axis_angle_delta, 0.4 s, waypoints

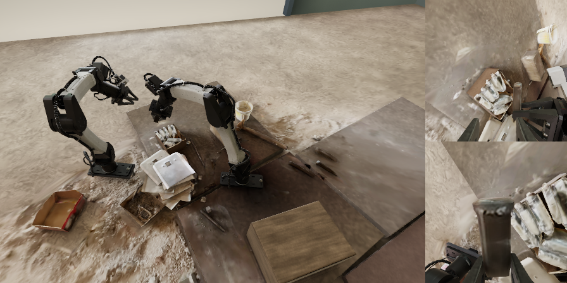R 222 119 168, 12 45 -88, 6 -89 -45, 25. L 273 240 229, 33 -65 -69, -1 -73 68, 35. Camera -529 -233 887, 65 6 -75, 10 -99 0

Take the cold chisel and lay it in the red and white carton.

right position: 1.2 3.9 2.8; rotation: 0.64 -0.50 0.59 11.8; gripper: 0.0
left position: -0.8 -2.1 0.5; rotation: -0.97 -0.07 -0.22 7.8; gripper: 3.5
